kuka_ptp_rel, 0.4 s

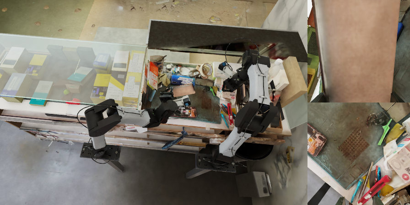R joints -9 105 105 -86 -13 -49, 353 -329 193, 9 21 -97, 66 -75 -10, 31. L joints -64 102 53 27 -46 45, 310 -50 166, 93 -26 -25, -34 -41 -85, 67. Camera -182 26 982, 46 2 -89, 9 -100 2

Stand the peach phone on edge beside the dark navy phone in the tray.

R: PTP_REL {A1 10.43, A2 -0.24, A3 1.64, A4 -2.40, A5 -0.42, A6 -5.10}
R: GRIP(32.2)
L: PTP_REL {A1 3.76, A2 19.26, A3 7.95, A4 27.72, A5 17.03, A6 28.99}
L: GRIP(27.0)
